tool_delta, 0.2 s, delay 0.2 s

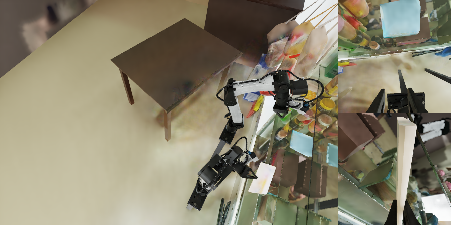R 473 1106 275, 86 22 -46, -9 -81 -57, 9. L 617 904 559, 39 89 -23, -54 2 -84, 32. Camera 1315, 0 85 53, 100 0 0

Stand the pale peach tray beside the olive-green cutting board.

R516463513506500528491 L500500500
